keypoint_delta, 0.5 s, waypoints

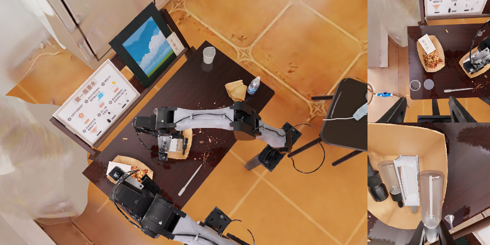R -68 1157 294, -3 98 18, -100 -5 9, 19. L -142 928 52, -33 89 31, 68 0 74, 59. Camera 1230, 0 96 27, 100 0 0

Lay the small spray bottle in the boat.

R496519501491499500529503496 L500500500503500503497500497
